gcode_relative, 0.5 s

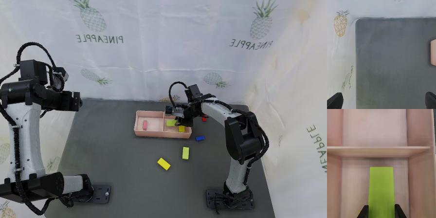R 344 -79 55, 2 51 -86, 100 -2 1, 28. L 275 353 307, 46 -1 -89, -1 -100 1, 93. Camera -117 -14 926, 52 1 -85, 4 -100 2

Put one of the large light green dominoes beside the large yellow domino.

T1 G91 G1 X0.6 Y0.2 Z-0.9 A0.0 B0.1 C0.3 S0.0
T2 G91 G1 X0.0 Y0.0 Z0.0 A0.0 B0.0 C0.0 S94.0
